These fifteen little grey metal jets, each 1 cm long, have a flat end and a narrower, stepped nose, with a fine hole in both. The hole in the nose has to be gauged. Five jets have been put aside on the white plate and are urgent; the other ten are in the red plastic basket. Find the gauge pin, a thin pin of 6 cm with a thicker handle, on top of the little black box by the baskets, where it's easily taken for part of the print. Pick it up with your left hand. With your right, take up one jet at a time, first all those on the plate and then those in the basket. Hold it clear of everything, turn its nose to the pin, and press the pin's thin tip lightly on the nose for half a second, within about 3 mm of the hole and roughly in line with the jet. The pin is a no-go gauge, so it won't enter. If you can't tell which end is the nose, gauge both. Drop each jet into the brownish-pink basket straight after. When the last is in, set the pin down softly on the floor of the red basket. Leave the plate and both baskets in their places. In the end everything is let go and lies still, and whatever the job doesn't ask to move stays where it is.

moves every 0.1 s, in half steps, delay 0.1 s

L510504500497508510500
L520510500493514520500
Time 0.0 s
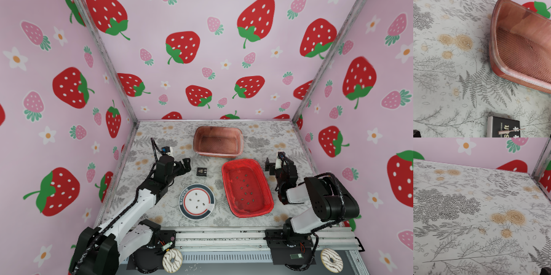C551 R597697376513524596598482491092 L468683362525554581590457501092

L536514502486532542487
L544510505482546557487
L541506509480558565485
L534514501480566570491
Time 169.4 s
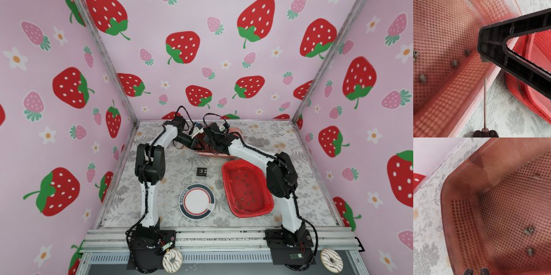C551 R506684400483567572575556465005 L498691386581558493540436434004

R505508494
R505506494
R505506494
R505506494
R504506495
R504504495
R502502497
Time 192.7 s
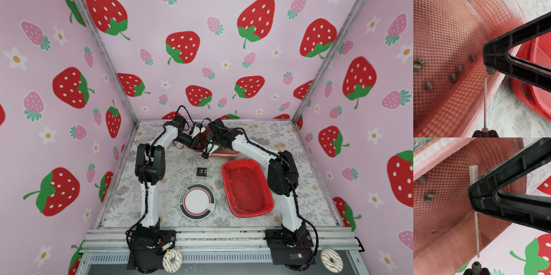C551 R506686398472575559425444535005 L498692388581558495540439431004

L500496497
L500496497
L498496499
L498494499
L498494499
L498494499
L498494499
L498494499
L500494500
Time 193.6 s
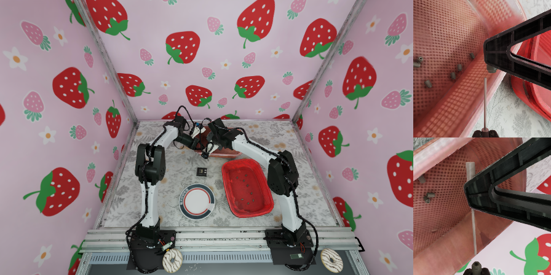C551 R506686398472575560425444535005 L498692388581559495540439432004

L500494500
L500494500
L499494502
L500494500
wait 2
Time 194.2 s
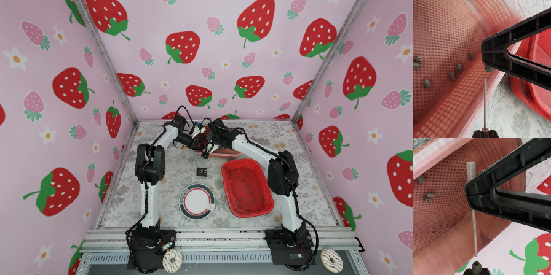C551 R506686398472575560425444535005 L498692388581559495540439432004

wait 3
L502500501
L502498501
L504498505501500498497
L505498506504500498497
L507498510507502498497
L510498513510502497497
L509498512508502499497
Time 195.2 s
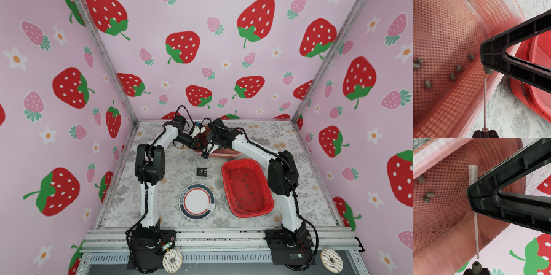C551 R506686398472575560425444535005 L498691388581559496540439432004

L508498509508502499497
L507498508506502499497
L507498508
L507498508
L505498506
L505498506
L505498506
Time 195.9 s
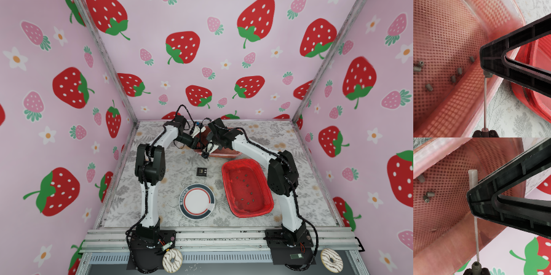C551 R506686398472575560425444535005 L499691388581559496540440430004

L504498505
L504498505
L502500504
L503500502
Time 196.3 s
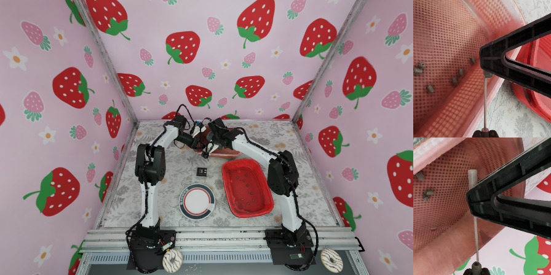C551 R506686398472575560425444535005 L499691389581559497540441430004

R500504497
R500504497
R498504496
R498504496
R498504496
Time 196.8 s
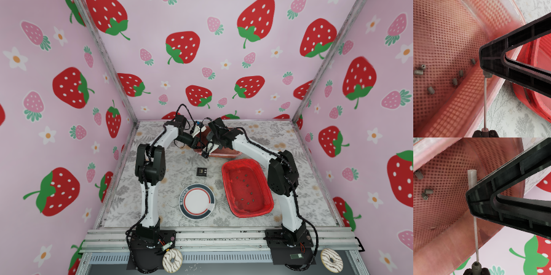C551 R507685399472575561425444535005 L499691389581559497540442429004

R498504496
R498504496
R498504496
R498504496
R498504496
R498504496
R498504496
R498504496
R498504496
R500504497
R501504498 L494502495494498498497
R503504500 L486504489488498499497
R504504501498502499500 L484504485486496499497
R508504503 L481504483483496499497
R518488493495502496517 L483504482483496499497
R528474483492504494517 L483504482483496499497
R557468455483506489510 L485506484484498501497
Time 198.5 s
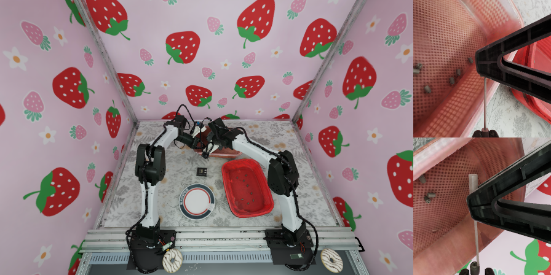C551 R507686397472576558424445535016 L499690388581558496539440430004

R579458432477510487500 L486508485486498502497
R604464406472510484500 L485510486486496505497
R622488389466512479500 L486514485486496505497
R629514377458512476500 L486514485486496505497
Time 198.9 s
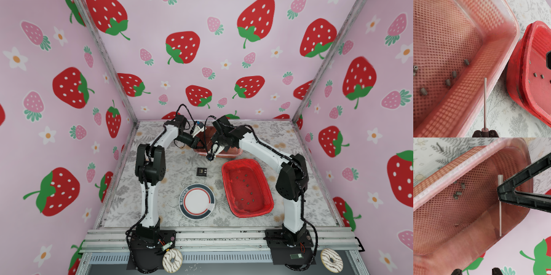C551 R514678385473583550423451540022 L500689388582557495538440430004

R629526380455512473500 L484514485486496505497
R632536379453514472500 L484514485486496505497
R630542375455512471500 L484514485486496505497
R628564371455512471500 L486514485486496505497
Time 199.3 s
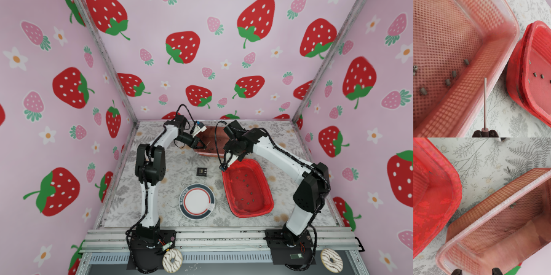C551 R530679365481593533421466551022 L500689388582557495538439430004

R626584370455512471500 L487514488489498504497
R619602377456512472500 L489512492490498503497
R612608382459510474500 L491508496495498504497
R591598406467510480500 L494508498
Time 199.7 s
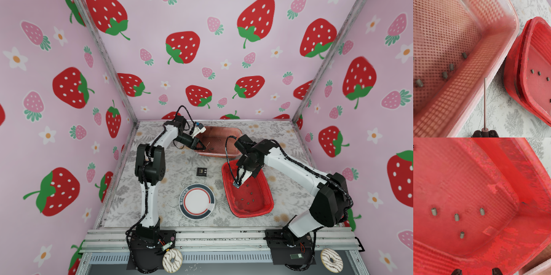C551 R547690344492599513420486558022 L499690386581558493539437433004

R574586428475508483500 L497508500
R547560465487506488500 L499504502
R532544484493506490500
R524526498496504492500
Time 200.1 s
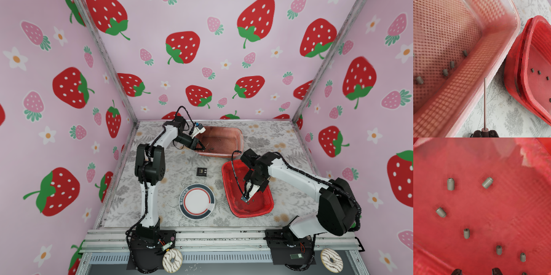C551 R555702332497600500421497561022 L498691386581558493539436434004

R522518501499504492500
R523512500497504490500
R525512497496504489500
R526512495494504488500
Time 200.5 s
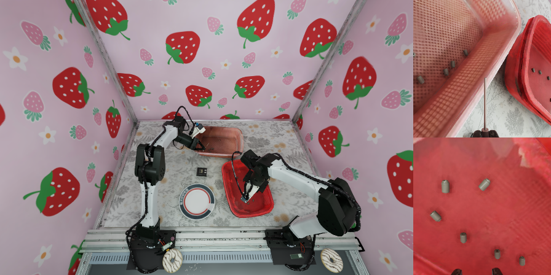C551 R555703333496600502421495561022 L498691386581558493540437434004

R526512495494504488500
R525512494494502488500
R522510494496502489500
R518510493494500491500
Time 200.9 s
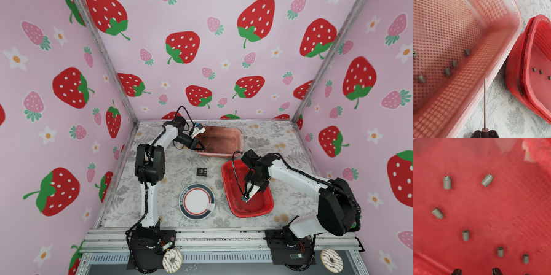C551 R556703333497600502422497562022 L498691386581559493540437434004

R512506494495500494500
R505504496
hold
hold
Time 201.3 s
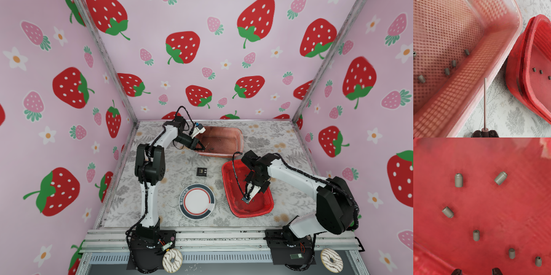C551 R558705332501600499422501563022 L498691386581559493540437434004

hold
hold
R495516496492498507500
R490536493480496513500
R488548489479494514500
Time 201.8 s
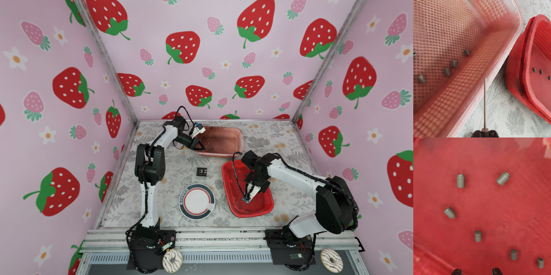C551 R559705332501600497422502563022 L498691386581559493540437434004

R483550489482494517500
R479534494494494515500
R479522501499496514500
R482512504502496511500
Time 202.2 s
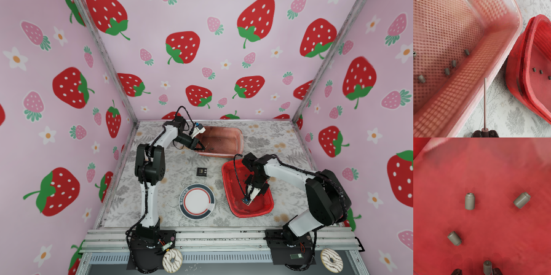C551 R559712330498599487422506562022 L498691386581559493540437434004

R485508504501498508500
R488504503501498508500
R489504502500498507500
R490504500501498506500
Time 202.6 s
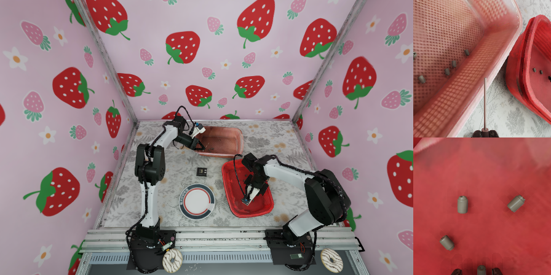C551 R558713330496599488421504561022 L498691386581559493540437434004

R490504500
R493502500
R494500501
R496500499
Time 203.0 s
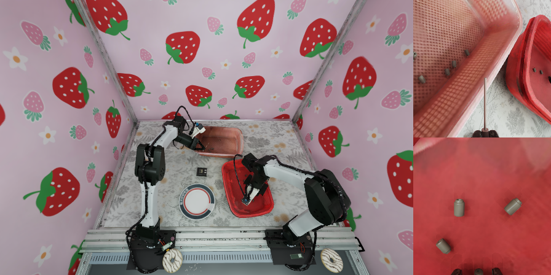C551 R557714330495599488421503561022 L498691386581559493540437434004

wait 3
R501502498498500499500
R501506498497500498500
R502506497
R501506498
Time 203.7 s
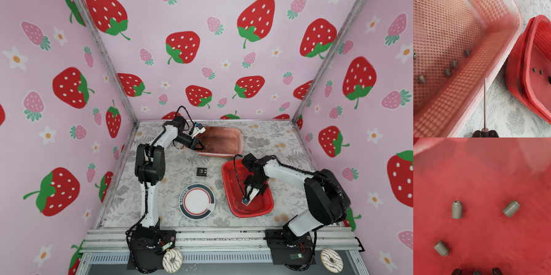C551 R557714330494599487421503561022 L498691386581559493540437434004

hold
R502502501
R502502501498500499484
R501502498498500499484
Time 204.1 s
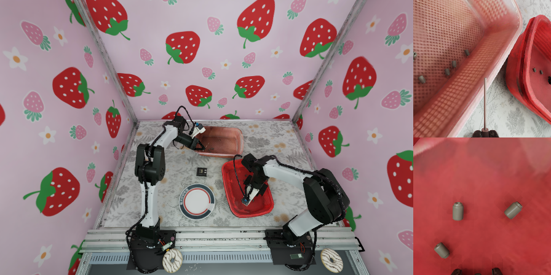C551 R557714330494599487421504561017 L498691386581559493540437434004

R500500500498500499493
hold
hold
hold
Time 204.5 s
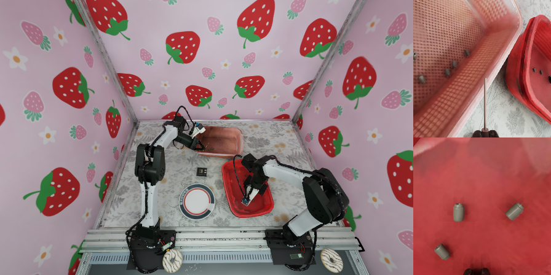C551 R557715330495599486421504561005 L498691386581559493540437434004

R499478502500502500506
R499458502501504498500
R487412520510530500500
R477372537518556499500
R457352570529592502500
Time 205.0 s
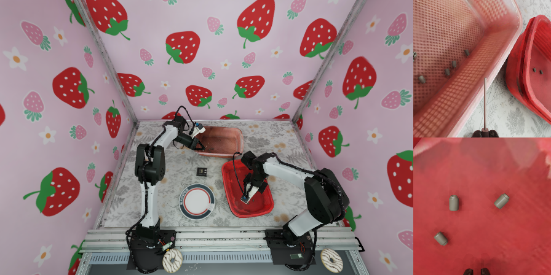C551 R556708332494599488424503565006 L498691386581559493540437434004

R445354589532620504500
R441392604530638513500
R438428614528650519500
R436468624527652531500
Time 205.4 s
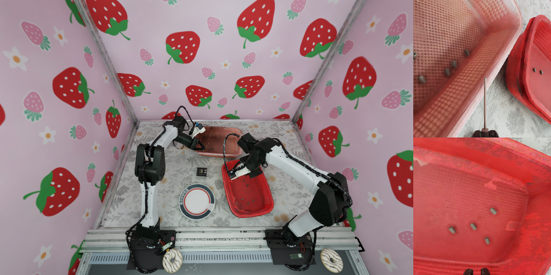C551 R545687348488599511467486593006 L498691386581559493540437434004

R423480640534654541500
R417480653540652556500
R408470664546650568500
R405462671549646580500
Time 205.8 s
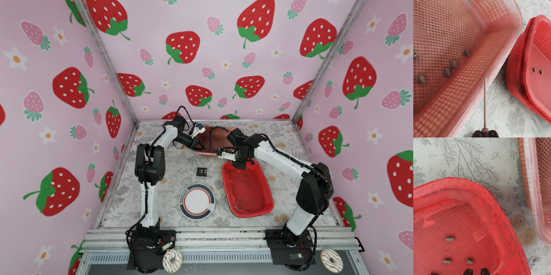C551 R535689364490596528537478590006 L498691386581559493540437434004

R401456673551642589500
R403450667546636598500
R406444657543632605500
R415438631535626609500
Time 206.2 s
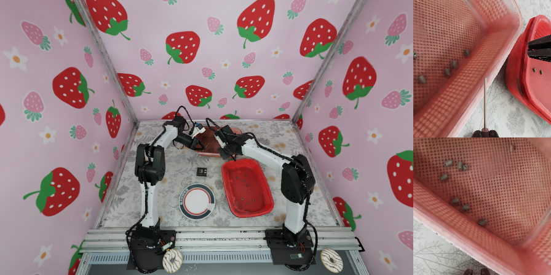C551 R523692385489586549589487543006 L498691386581559493540437434004

R422434609527622613500
R430434572515610609500
R435436549509600604500
R447440527507576583500
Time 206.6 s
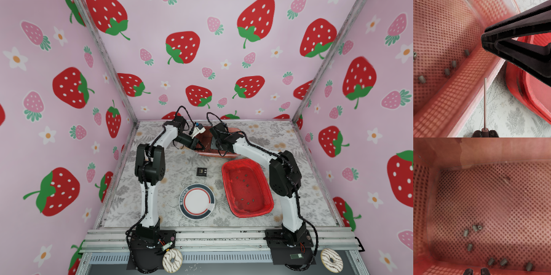C551 R514692397486578561596526489006 L498691386581559493540437434004

R454444518510554563500
R464448518514534541500
R471448521517522528500
R478450526519516522500
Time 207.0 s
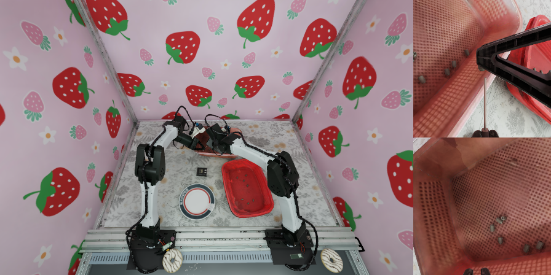C551 R510691396483577561582546465006 L498691386581559493540437434004

R481450528519512517500
R481450528521510516500
R481450528520508513500
R482450527520508513500
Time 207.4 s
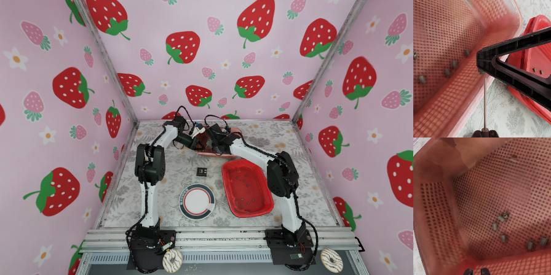C551 R509690396482577562579548463006 L498691386581559493540437434004

R483454525519506512500
R488466519514504508500
R493478512509502504500
R497486508505500504500
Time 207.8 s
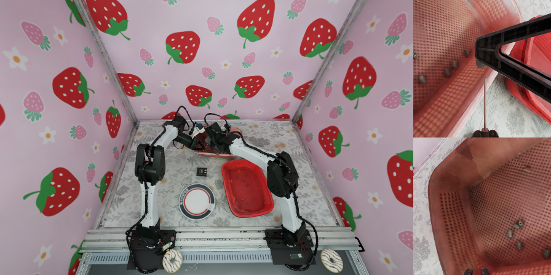C551 R507686399481571567576554464006 L498691386581559493540437434004

R499492502
hold
hold
hold
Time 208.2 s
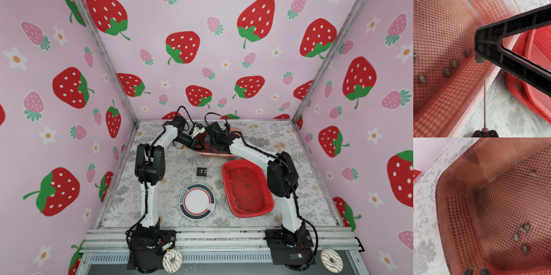C551 R507685399481570569575555465006 L498691386581559493540437434004

L501500506503500500497
L500502510506500499497
L502502511507500500497
L503500512507500500497
L502500511507500500497
L501500508507500500497
L501502508
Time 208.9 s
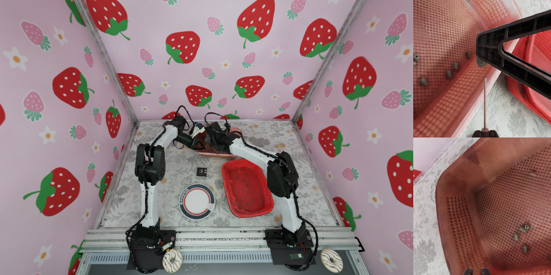C551 R507685399481570569575555465006 L498691387581558494540438433004

L500502507
L498502506
L499502504
hold
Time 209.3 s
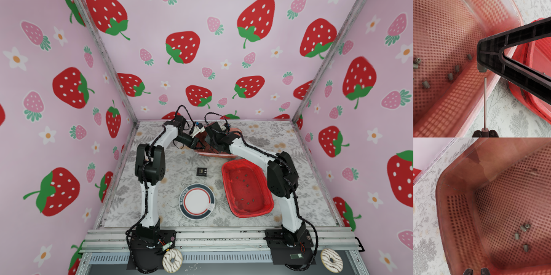C551 R507685399480570569575556465006 L498691388581558495540439432004

hold
hold
hold
hold
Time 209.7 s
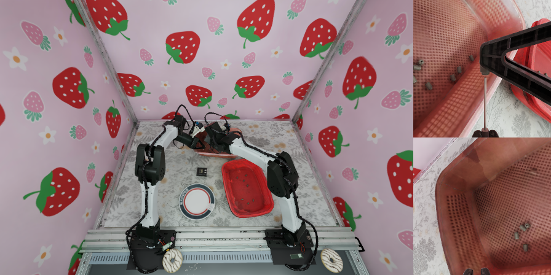C551 R507685399480570568575555465006 L498691388581559496540440431004

hold
hold
hold
hold
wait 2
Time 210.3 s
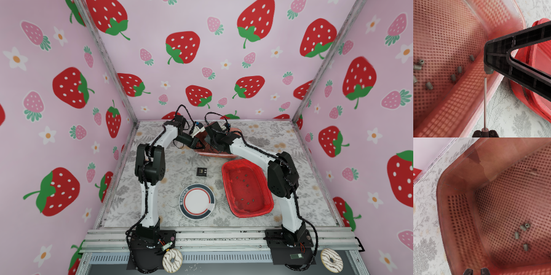C551 R507684399480570568575556465006 L498691388581559496540440431004

R500504500
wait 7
L501498498
L501494498498500496497
L503494502501500496497
L505494504504500495497
L508492506505502496497
L508490509508502496497
L507488510508500496497
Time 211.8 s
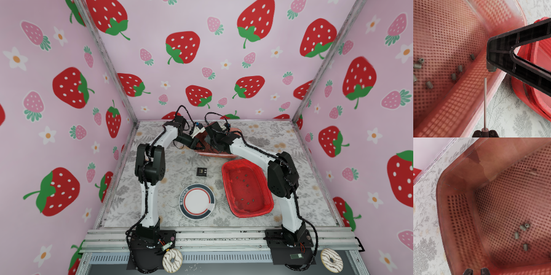C551 R507684399480570568575556465006 L498692388581559496540440431004

L506488509506500495497
L504490508505500496497
L505490504
L505490504
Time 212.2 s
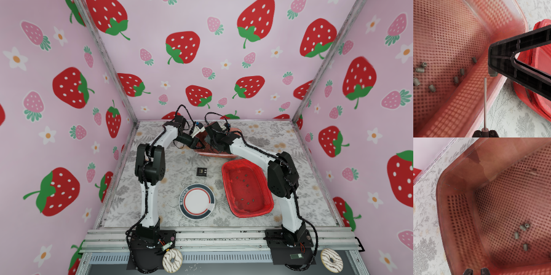C551 R507684399480570568575556465006 L498691389581558497540441430004

L503490502
L504492501
L504492501
L503492500
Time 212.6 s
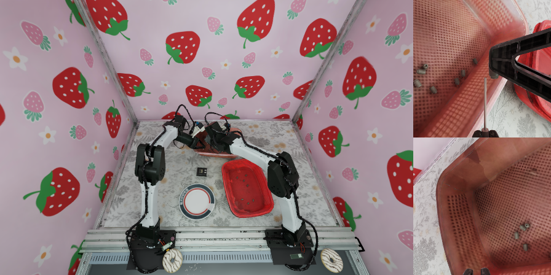C551 R507684399480570568575555465006 L498691390581558498540442429004

L503492500
L503492500
L503492500
L503492500
L503494500
L503494500
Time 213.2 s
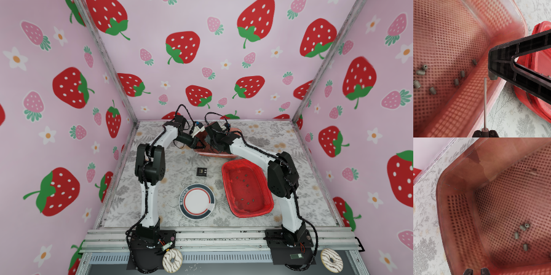C551 R507684399480570568575555465006 L499691390582558498540441430004

L500494500
L500496500
L500496500
L500496500
L500496500
L500496500
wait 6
L496500502
L493504502
L488508499
L485510494
L486510489
L488510483
L489506482489500502497
